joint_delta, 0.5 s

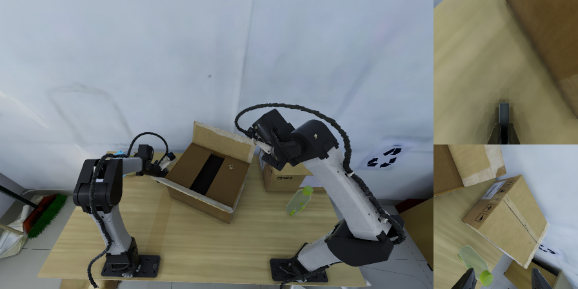R joints 40 89 117 -94 35 -21, 283 -196 357, 62 -22 -75, 57 -52 63, 54. L joints 3 109 60 -18 29 47, 402 250 16, 36 -46 -81, -77 -64 2, 8. Camera -109 11 810, 68 0 -74, 2 -100 2

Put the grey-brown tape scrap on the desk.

R504645691506371624499 L499496503500511500492
